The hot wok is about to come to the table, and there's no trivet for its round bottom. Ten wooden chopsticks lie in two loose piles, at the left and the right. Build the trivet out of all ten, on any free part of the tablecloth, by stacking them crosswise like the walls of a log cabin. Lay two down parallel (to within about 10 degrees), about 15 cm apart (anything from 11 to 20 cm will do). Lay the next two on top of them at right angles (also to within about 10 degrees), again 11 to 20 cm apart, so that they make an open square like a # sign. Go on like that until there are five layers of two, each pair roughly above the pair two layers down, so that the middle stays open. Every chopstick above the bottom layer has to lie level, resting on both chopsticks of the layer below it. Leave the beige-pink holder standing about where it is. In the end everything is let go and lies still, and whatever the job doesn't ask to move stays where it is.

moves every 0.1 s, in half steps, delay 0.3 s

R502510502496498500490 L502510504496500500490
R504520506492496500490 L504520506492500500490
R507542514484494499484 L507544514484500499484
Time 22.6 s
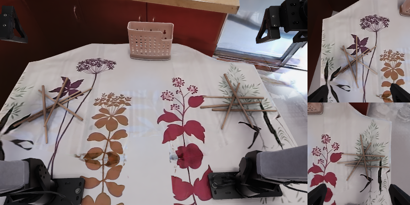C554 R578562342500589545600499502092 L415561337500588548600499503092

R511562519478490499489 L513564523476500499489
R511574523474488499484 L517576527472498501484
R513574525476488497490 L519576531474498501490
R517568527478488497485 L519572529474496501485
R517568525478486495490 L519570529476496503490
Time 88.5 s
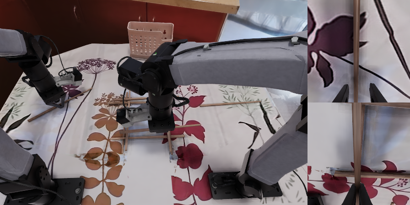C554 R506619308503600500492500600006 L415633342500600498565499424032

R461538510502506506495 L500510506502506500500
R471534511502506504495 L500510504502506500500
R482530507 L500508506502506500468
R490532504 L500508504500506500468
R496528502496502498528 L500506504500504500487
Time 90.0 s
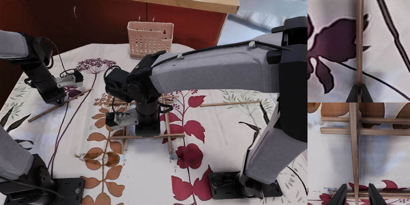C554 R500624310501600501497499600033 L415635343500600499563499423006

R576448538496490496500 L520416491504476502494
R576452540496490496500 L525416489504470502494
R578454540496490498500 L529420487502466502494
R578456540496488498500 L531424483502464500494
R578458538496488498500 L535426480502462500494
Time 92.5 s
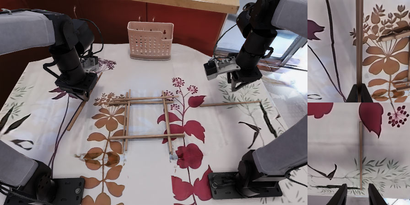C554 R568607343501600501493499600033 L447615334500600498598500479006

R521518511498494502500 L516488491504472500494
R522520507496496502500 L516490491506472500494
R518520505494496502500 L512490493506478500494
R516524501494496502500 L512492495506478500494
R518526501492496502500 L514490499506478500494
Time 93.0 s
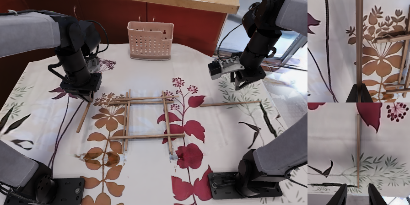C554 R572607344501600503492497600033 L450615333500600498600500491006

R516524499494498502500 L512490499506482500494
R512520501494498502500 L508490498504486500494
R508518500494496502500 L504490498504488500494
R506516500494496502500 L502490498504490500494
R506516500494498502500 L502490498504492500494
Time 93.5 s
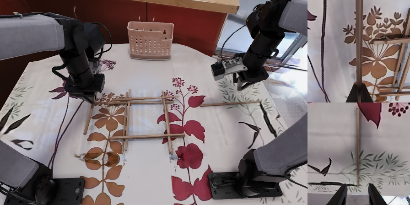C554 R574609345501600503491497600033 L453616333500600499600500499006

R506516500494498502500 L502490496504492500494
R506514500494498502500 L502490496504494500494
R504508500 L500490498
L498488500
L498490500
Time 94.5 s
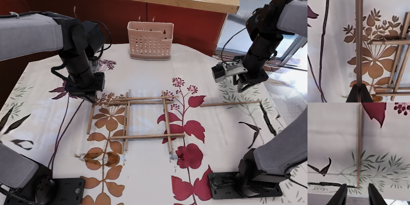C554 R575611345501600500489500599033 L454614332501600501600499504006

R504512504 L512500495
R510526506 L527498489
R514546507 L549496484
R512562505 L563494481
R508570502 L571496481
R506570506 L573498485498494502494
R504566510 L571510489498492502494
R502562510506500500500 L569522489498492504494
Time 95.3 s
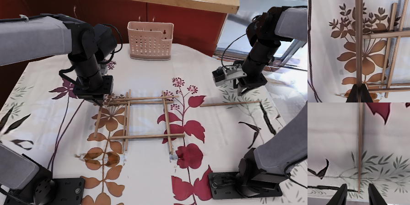C554 R578617344501600498490502600033 L462614329501600501600499500006

R500554510506500500500 L558540493498492504494
R500546508 L554552503500492500494
R500536508 L539556512502490500494
R500530504 L525560511502492500494
R500526502 L516554509
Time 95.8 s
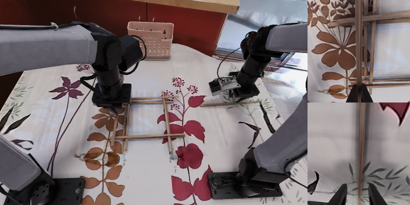C554 R578628344501600498490502599033 L473616324500600499600500499006

R498526500 L512548509
R498524498 L510536510
R496522496 L508532508
R496514496 L506526506500500502527
R498510496 L504522504500500502527
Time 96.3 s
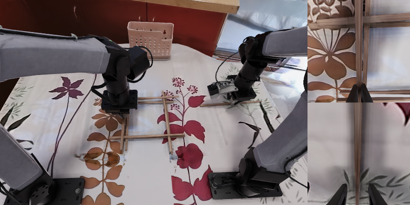C554 R579634345501600500490500600033 L478625324500600500600500503006

R498508496 L502508504500500502520
R496510496 L500496502
R496508494500500500468 L492474502498498504500
R496508494500500500468 L484450503498494504500
R496504498500500500487 L470432505500490502500
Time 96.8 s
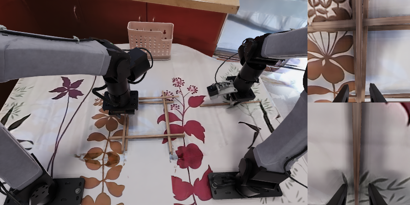C554 R579635345501600501490499600033 L478626325501600501600499503032

R498504498500500500495 L458420506502488500500
R498502498500500500495 L440422505500484500512
R498502498500500500495 L432430503498484502512
R498494498 L428440501496486504519
R496484498 L428444499496488504513
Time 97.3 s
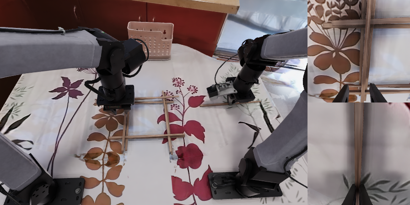C554 R579635345501600500490500600006 L474618324501600501600499507035

R494462498 L426446498496490502518
R490440496 L426446498498490502512
R482416493500508500495 L426446498498492502519
R476396495502518500495 L428444499498494502513
R462392494502532500495 L436446499498494502518
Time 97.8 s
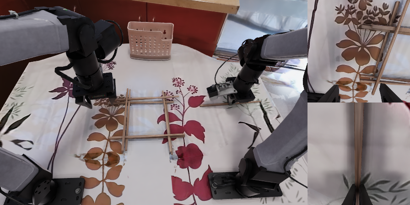C554 R579635345501600500490500600006 L461608325501600500598499520064

R455398484500546500495 L440448497498494502512
R445410473498556502495 L456456496498496502507
R441416469496562502495 L466462496498496500500
R437422469498566502495 L480472497
R433428471500568502495 L488480497
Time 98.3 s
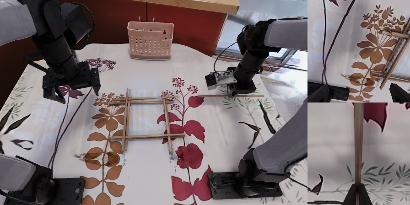C554 R573623345501600501502499600006 L448600325501600500596499529091

R427438470500568500495 L494484500
R425444470502570500495 L496484502
R425454474502570500495 L496484504
R429462475504570500495 L496484504
R453464484506556502495 L496488504
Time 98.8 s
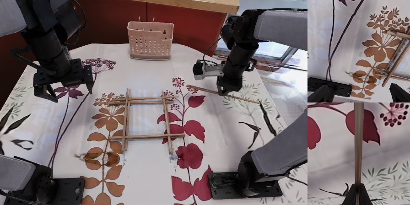C554 R562616341501600499531501595006 L445598325500600499595500531091

R459468488506556502495 L498494500
R463474488506556502495
R468474490506546502495
R468480490506546502495
R474482495506548502495
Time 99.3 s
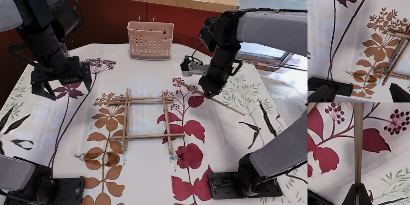C554 R549615337502600497561501579006 L444596325500600499595500530091

R476484495506544502495
R478488495506542502495
R478492497506542502495
R478494499506544502495
R478496501506542502495
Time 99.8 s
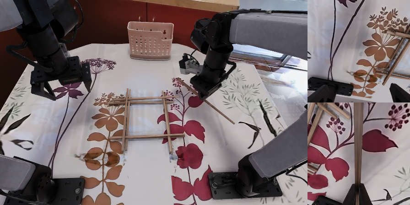C554 R544615335502600497579500562006 L444596325500600499595500530091

R478498501506540502495
R484498501506528502495
R488496503506518502495
R490492506506512502495
R492490506506508502495
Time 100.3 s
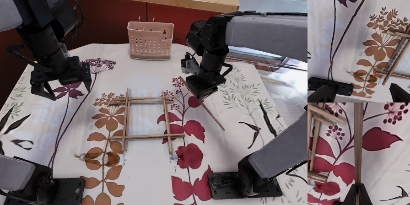C554 R541615334502600497590499544006 L444596325500600499595500530091

R492490506506506502495
R492490504504504502495
R494490504
R496490504
R496490504
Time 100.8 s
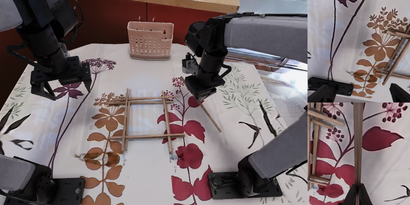C554 R541616334502600498592499539006 L444596325500600499595500530091

R498492504
R498492504
R498492506
R498492506
R498492506
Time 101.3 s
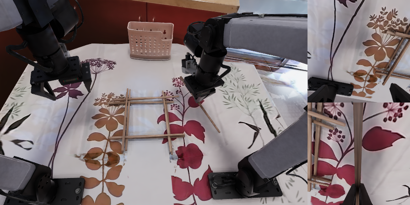C554 R540616334501600498593500538006 L444596325500600499595500530091

R498492506
R498494504
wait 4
R486498495500504500495
R472496493500508500495
R451494488500516498495
R439496483500524498495
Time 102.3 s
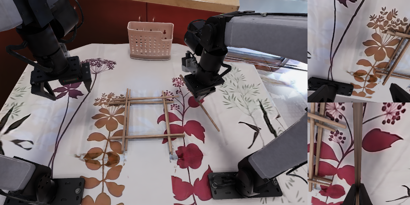C554 R540615335501600499593500538006 L444596325500600499595500530091

R435504479496530498495
R439514475492534496495
R443532477490536494495
R445544475490538494495
R455560480492538494495
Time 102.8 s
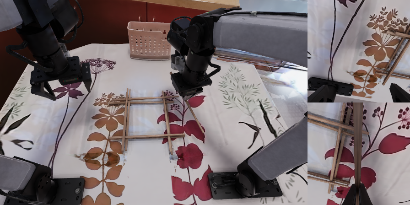C554 R527611333498600504595501532006 L444596325500600499595500530091

R460570490494538496495
R474576497496534496495
R488582495494528494495
R500576492494520492495
R506568494494512492495
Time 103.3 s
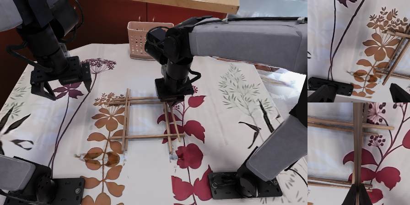C554 R516616329498600502599502514006 L444596325500600499595500530091

R508556494494508494495
R510552492494504492495
R512546491492504492528
R515542489492502492528
R517530487490502490520
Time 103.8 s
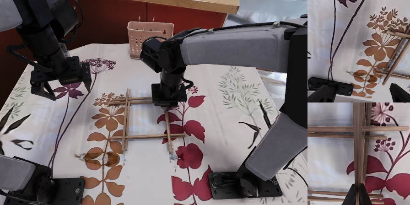C554 R513623330497600503600503505006 L444596325500600499595500530091

R519518485490502490500
R529494485490504490500
R537472486490506490500
R551452486492510490500
R563438487492514492500
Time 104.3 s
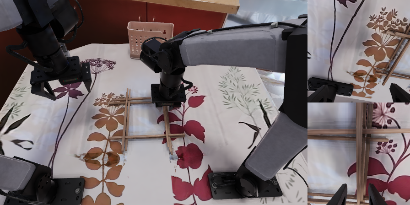C554 R513623330497600503600503505033 L444596325500600499595500530091

R579440486492516492512
R587448484490516492512
R591458480490516490519
R593462480488514489513
R591464480488510491519
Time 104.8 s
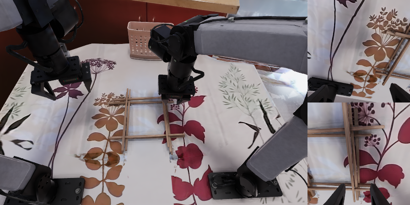C554 R519613330496600504600504499041 L444596325500600499595500530091

R591466480488508491512
R589464480490508492518
R587464480490506492513
R579464480490506494519
R571466479488506493513
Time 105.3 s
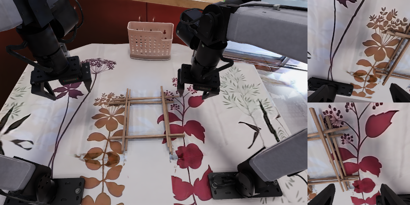C554 R534605331498600503599503486071 L444596325500600499595500530091

R555474477488504493507
R543480476488502493500
R531492477488500493500
R523496479490498494500
R517502483490498496500
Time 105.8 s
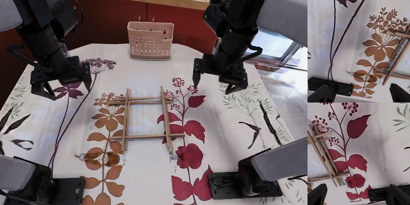C554 R546597331498600504598503478092 L444596325500600499595500530091

R515502485492498496500
R515502485492498496500
R515502485492498496500
R513502487492498496500
R508502490494498498500
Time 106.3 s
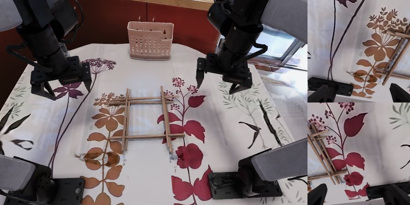C554 R547596330499600502597502478092 L444596325500600499595500530091

R504502494
hold
hold
hold
hold
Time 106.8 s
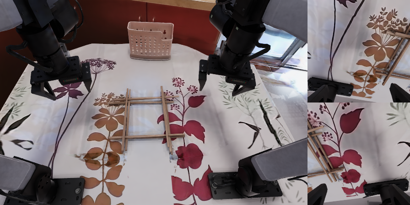C554 R549596328500600499598500479092 L444596325500600499595500530091

hold
hold
hold
hold
hold
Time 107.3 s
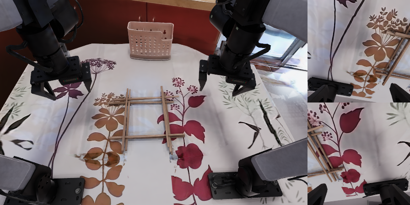C554 R549596328500600499598500479092 L444596325500600499595500530091

hold
hold
hold
hold
hold
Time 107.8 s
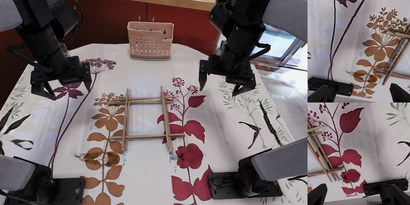C554 R549596328500600499598500479092 L444596325500600499595500530091

done
